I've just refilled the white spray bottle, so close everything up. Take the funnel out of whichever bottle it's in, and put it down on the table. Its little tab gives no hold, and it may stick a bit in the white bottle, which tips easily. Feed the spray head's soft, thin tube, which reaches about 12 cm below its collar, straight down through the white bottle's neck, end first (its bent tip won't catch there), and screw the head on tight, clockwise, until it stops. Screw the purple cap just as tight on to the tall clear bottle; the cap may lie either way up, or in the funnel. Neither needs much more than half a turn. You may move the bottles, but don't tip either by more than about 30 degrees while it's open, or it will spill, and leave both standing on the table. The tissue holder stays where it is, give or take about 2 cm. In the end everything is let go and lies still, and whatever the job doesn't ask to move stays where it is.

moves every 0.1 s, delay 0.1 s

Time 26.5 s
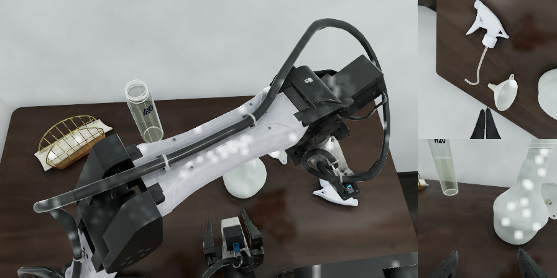C565 R504664287482521596598495519065 L545638316532592522418539458000

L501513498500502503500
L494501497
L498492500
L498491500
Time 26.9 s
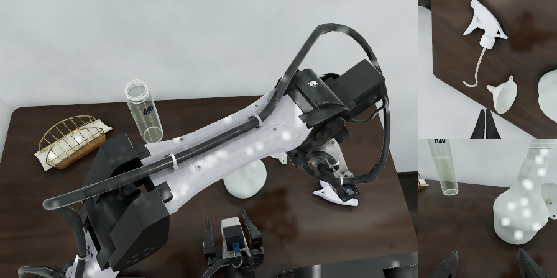C565 R504664287482521596598495519065 L545642315529593522416536460000

L499491500
L505500495502504502540
L513510490505509507540
L524525483509516514529
L534538476512523519507
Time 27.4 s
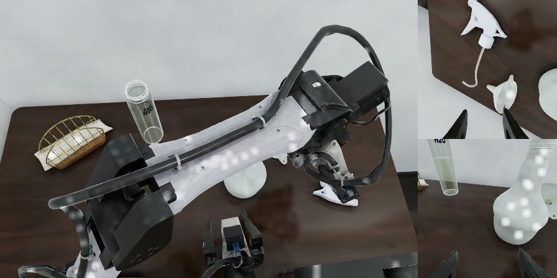C565 R504664287482521596598495519065 L547644314526594523413533464041

L535544476513526521500
L532542480514526520500
L523533494512518514500
L515528504509512508500
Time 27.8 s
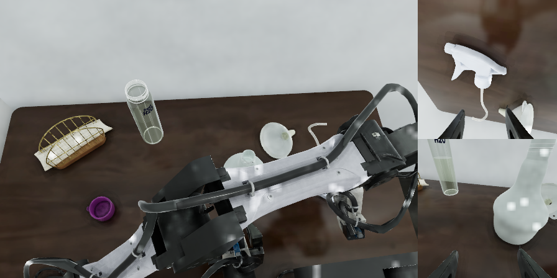C565 R504664287482521596598495519065 L559662304510596528401512493045

L507516507506506503500
L504507508504503501500
L502502505
L500502503
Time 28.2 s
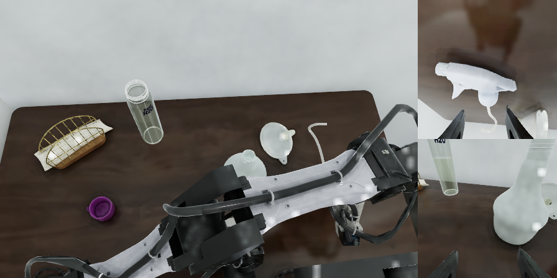C565 R504664287482521596598495519065 L561666305508595531400509499045

L501502502
L501502502
L501502502
L501502502
L501502502
L501502502
L501500502
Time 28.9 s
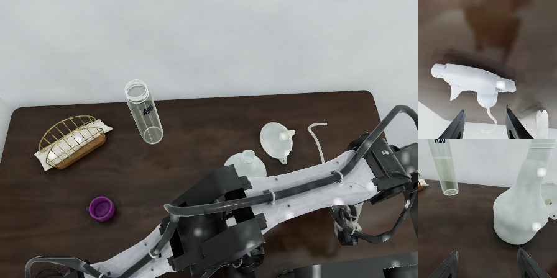C565 R504664287482521596598495519065 L560667305507595532400508499045

L502498502
L502498501
L502498501
L501498501
L501498501
L501498501
L501498501
L501498501
L501498501
L501498501
L501498501
L501498501
L501498501
L501498501
L501498501
L501498501
L501499502
L501501502
L501504503
L501507503
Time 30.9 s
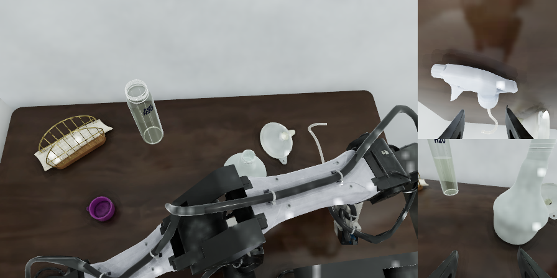C565 R504664287482521596598495519065 L561667306509594532400509499045

L499508502
L498511502
L498513502
L497514502
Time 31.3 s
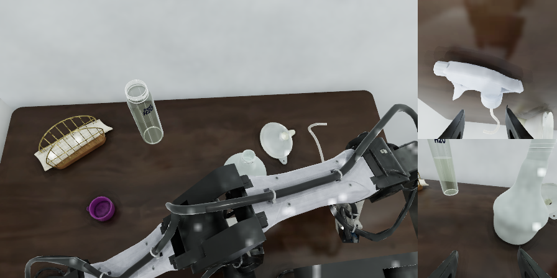C565 R504664287482521596598495519065 L562668307510594533401511499045

L496515501
L495516501
L494517500498501503500
L492520500498501504500
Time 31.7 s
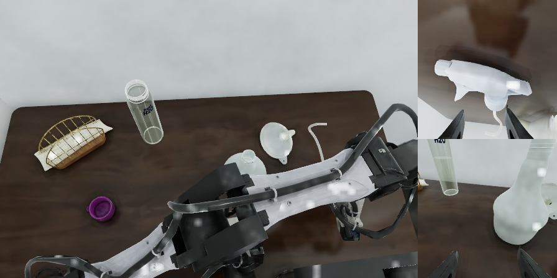C565 R504664287482521596598495519065 L563669308512593534401513499045

L492522500498500504500
L492522499498500504500
L492525499498500505500
L500500500500500500500
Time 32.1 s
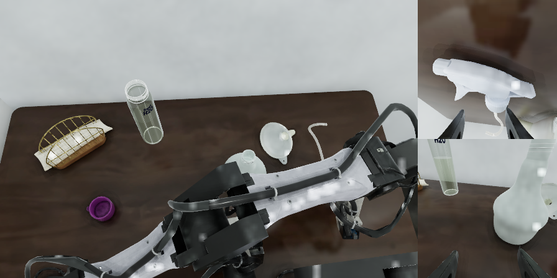C565 R504664287482521596598495519065 L564669309512593534401513500045

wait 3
L499502500
L498502500
L496503500499501502500
L494504500499501503500
L493507500499501504500
L492510499498501505500
L492515499498501505500
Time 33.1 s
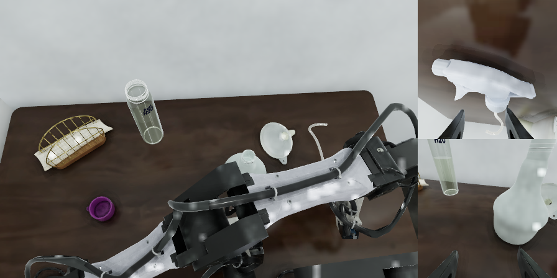C565 R504664287482521596598495519065 L563669309512593534401512501045

L493519500498500505500
L492523499498500506500
L492527499498500507500
L492528498498500507500
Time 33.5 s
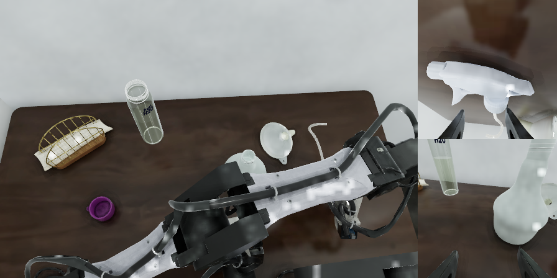C565 R504664287482521596598495519065 L563669309511594534401511501045

L491531498497500507500
L490533498497500507500
L490536498497500508500
L489537497497500508500
L489540497497500508500
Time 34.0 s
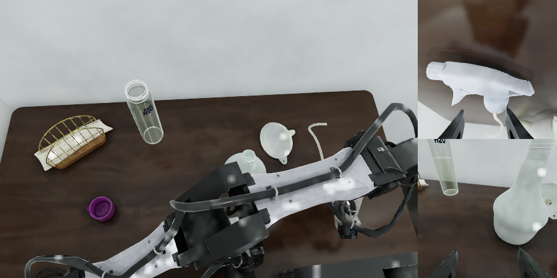C565 R504664287482521596598495519065 L563670309510594533401511501045

L488542497497500509500
L488543497496500509500
L488543497496500509500
L488543497496500509500
L488543497496500509500
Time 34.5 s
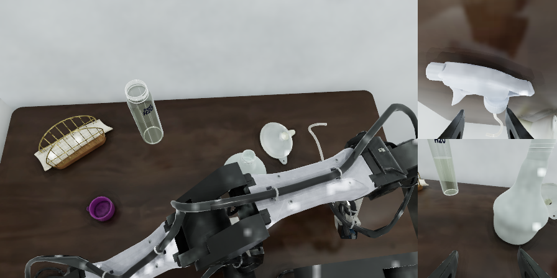C565 R504664287482521596598495519065 L563670309510593534401510501045

L488543497496500509500
L488543497496500509500
L488543497496500509500
L488543497496500508500
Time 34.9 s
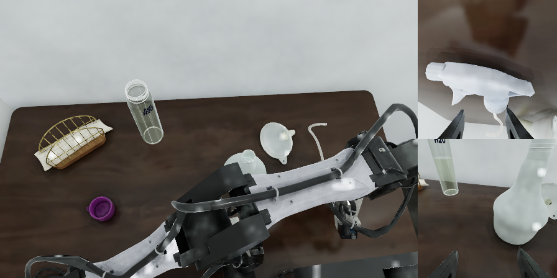C565 R504664287482521596598495519065 L563670309510594534401510501045

L488543497496500508500
L487543497496500509500
L487543497496500509500
L489539497496500508500
L490535498497500507500
L493525498498500505500
L495514499498500502500
L497504500499500500500
L499494500500500499500
L499490500500500498500
L498486499
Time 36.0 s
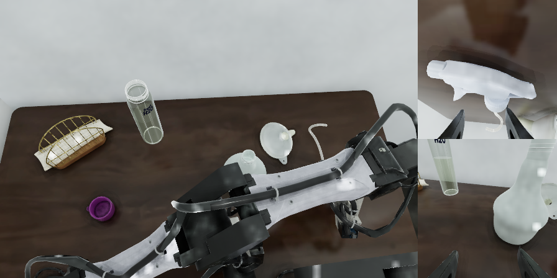C565 R504664287482521596598495519065 L564669310510593535401511501045

L496486499
L495486499
L494487499499500499500
L494487499
L495486498
